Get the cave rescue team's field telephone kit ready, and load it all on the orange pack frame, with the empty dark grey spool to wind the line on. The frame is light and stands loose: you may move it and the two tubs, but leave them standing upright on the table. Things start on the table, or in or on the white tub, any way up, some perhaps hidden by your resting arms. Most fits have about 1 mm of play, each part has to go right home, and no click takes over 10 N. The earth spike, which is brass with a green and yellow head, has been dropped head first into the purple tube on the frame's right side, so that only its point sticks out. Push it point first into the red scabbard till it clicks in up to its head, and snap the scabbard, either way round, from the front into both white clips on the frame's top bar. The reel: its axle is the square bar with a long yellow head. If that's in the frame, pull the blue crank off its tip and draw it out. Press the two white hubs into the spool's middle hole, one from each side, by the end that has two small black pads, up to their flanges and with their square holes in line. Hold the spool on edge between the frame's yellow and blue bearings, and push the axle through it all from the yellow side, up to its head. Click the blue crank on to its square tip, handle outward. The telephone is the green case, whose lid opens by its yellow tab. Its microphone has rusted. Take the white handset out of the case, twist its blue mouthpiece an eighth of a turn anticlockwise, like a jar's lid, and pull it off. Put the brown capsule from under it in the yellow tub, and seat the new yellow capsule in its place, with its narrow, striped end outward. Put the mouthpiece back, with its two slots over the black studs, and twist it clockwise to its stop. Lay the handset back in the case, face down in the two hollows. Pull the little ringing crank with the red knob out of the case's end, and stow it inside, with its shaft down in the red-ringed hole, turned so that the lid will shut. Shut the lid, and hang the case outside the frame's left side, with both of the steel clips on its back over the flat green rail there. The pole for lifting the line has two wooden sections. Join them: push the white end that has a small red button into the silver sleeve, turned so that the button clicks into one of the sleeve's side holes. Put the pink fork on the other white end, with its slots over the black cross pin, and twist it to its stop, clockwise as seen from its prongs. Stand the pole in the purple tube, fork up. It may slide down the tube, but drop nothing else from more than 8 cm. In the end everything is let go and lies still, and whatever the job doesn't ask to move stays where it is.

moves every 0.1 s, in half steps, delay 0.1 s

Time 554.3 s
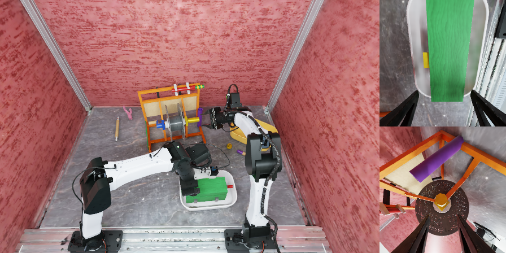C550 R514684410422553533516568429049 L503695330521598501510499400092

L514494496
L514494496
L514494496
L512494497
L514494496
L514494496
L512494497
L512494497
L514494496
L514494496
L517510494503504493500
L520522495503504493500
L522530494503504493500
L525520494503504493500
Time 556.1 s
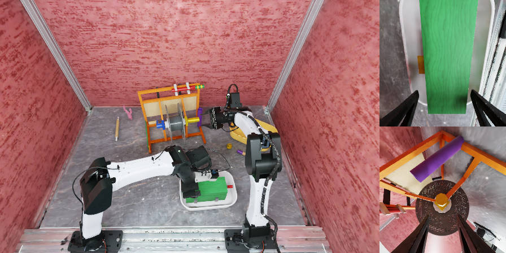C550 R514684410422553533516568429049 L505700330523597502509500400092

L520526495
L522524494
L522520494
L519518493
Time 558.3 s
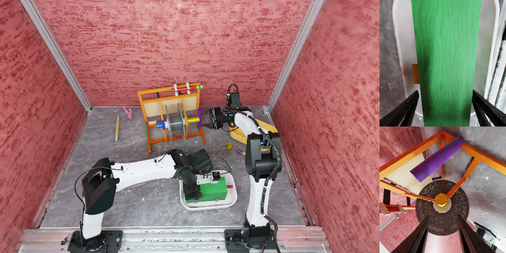C550 R514684410422553533516568429049 L507703330525597503508501400092

L503504498500500500500
L503504498
L503504498
L504504495
L504504495
L503504498
L503504498
L503504498
L503504498
L503504498
L503504498
L503504498
L503504498
L503504498
L503504498
L503512498
L506520499
L504524500
L504520502
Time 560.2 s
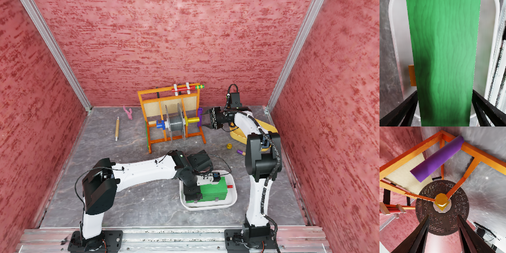C550 R514684410422553533516568429049 L507705329525597503507501400092

L504518502
L507516503
L507518503
L507520503
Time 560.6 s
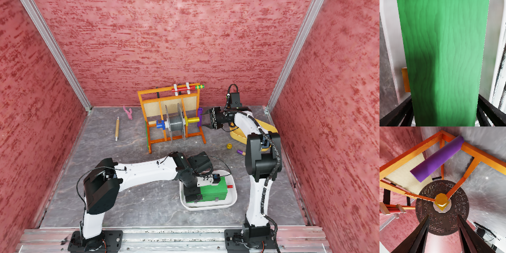C550 R514684410422553533516568429049 L507707329525597503507501400092

L504514502
L504508502
L503504501
L503504501
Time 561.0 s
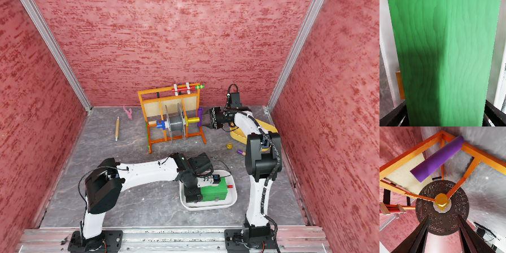C550 R514684410422553533516568429049 L508709329525597503507501400092

L503504501
hold
hold
hold
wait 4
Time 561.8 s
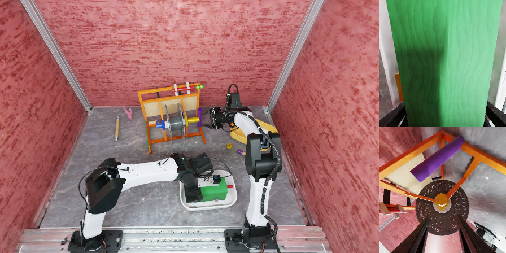C550 R514684410422553533516568429049 L508709329525597503507501400092

hold
hold
L500500500500500500465
L500500500500500500465
L500500500500500500481
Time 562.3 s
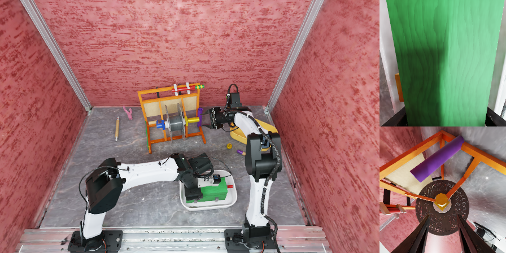C550 R514684410422553533516568429049 L508709329525597503507501400073

L498500501500500500488
L498500501500500500488
L500500500500500500488
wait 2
L498488501
L498476501
L500464500
L500452500
L500442500
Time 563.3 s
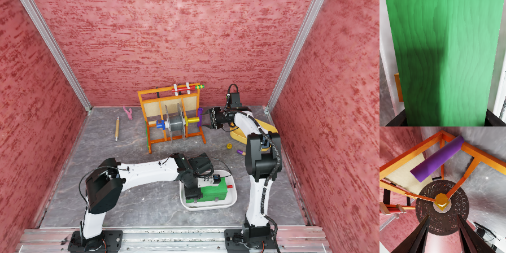C550 R514684410422553533516568429049 L508709329524597502507501400070

L506434501
L512426504502500492490
L519418507503500489490
L521414508503500486490
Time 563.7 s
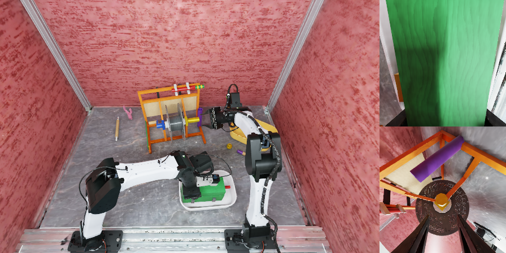C550 R514684410422553533516568429049 L505706328519598501508499400070

L523414507503500486490
L520416506503500486490
L518416506503500486490
L517418504503500486490
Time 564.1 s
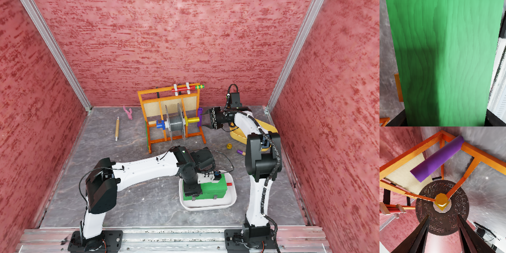C550 R514684410422553533516568429049 L506699329519598501508500400070

L517418504503502486490
L517428504503502486490
L517440504503502486490
L517452504503502486490
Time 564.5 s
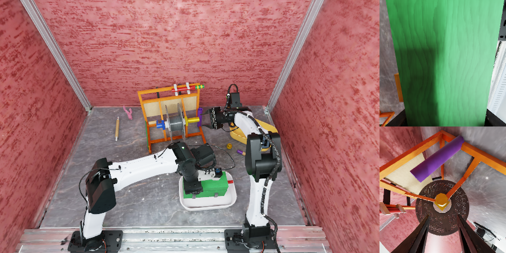C550 R514684410422553533516568429049 L506694329520598501508500400070

L517456504503502486490
L519456505505500485490
L520454506504500483490
L520454506504502483490
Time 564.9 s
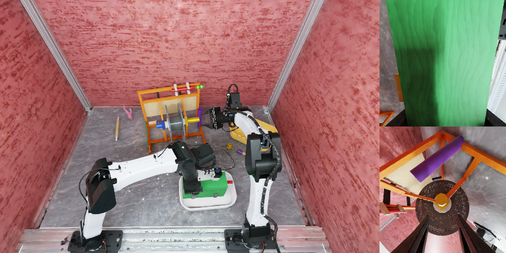C550 R514684410422553533516568429049 L506694329519598501508499400070

L520454506504502483490
L520454506504502483490
L520454506504502483490
L520454506504502483490
L520456506505500485490
L517462504503500486490
L510472501503500489490
L506478499502502492490
